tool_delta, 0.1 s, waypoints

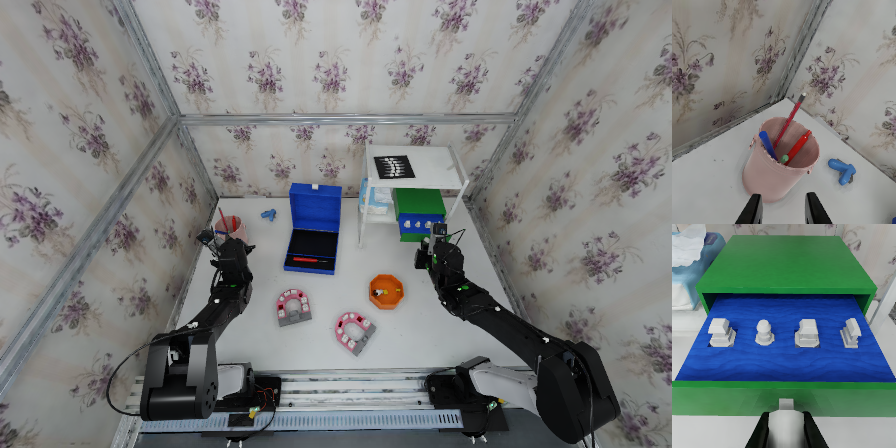R 292 692 491, 4 36 93, 100 -1 -4, 18. L -334 688 494, -51 23 83, 74 -37 56, 26. Camera 882, 1 77 63, 100 -1 0

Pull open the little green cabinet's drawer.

R487501466499499500493 L500500500501500498501
